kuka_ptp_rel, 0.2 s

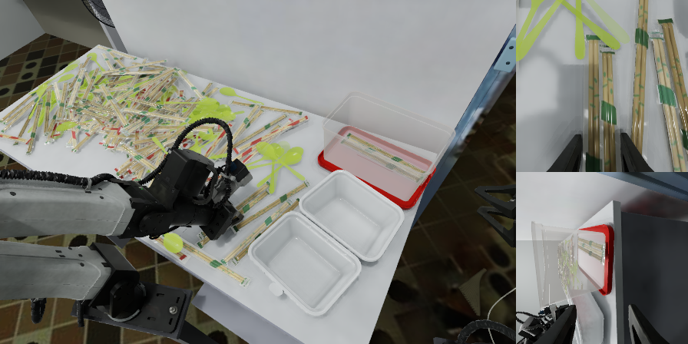R joints -30 80 21 -3 -60 22, 266 -294 72, 63 64 -44, -20 -41 -89, 49. L joints -30 68 13 1 5 7, 212 169 14, 46 -37 -81, -62 -78 0, 35. Camera -82 -5 583, 57 20 -80, 20 -97 -10

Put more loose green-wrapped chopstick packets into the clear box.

R: GRIP(49.8)
L: PTP_REL {A1 0.04, A2 -0.08, A3 -0.01, A4 -0.12, A5 0.15, A6 0.11}
L: GRIP(15.2)
